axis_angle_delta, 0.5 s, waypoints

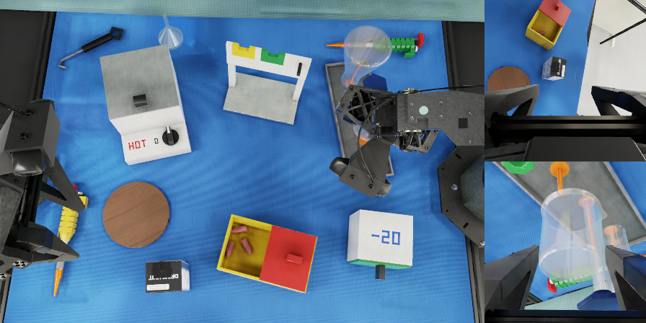R 101 -223 117, 31 -10 -95, 44 90 5, 49. L -119 203 295, -25 -56 -79, -89 -19 42, 64. Camera -180 4 819, 27 0 -96, 3 -100 1

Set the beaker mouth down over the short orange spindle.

right position: 0.0 -0.8 -1.5; rotation: -0.97 0.24 -0.09 3.3; gripper: 0.7
left position: 0.0 0.0 0.0; rotation: -0.75 -0.56 0.35 0.1; gripper: 6.5
